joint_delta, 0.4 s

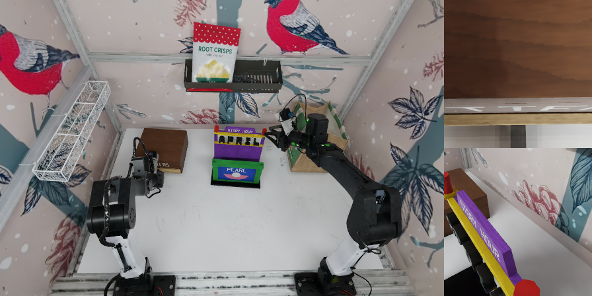R joints 7 98 77 -4 -41 -18, 480 -142 267, 61 73 -32, 77 -64 0, 32. L joints 5 106 49 8 7 9, 436 332 26, 65 -5 -76, -9 -100 -1, 16. Camera -128 72 919, 63 -3 -78, -2 -100 2

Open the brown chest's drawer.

R512534503546518518501 L505495491502510504484
